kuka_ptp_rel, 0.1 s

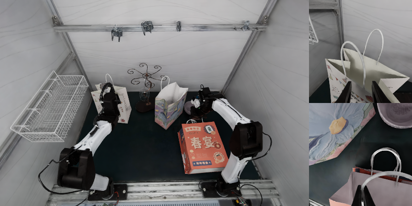R joints 9 106 90 -61 -18 10, 387 -192 145, 18 34 -92, 6 -94 -33, 4. L joints -9 84 59 14 -30 -9, 462 326 298, 91 37 -17, 39 -92 7, 33. Camera -124 65 890, 65 -2 -76, -2 -100 1

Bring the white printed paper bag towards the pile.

R: PTP_REL {A1 -0.02, A2 0.36, A3 -1.95, A4 2.37, A5 0.04, A6 0.16}
R: GRIP(0.0)
L: PTP_REL {A1 0.42, A2 1.06, A3 0.85, A4 0.02, A5 0.11, A6 -0.05}
L: GRIP(27.9)
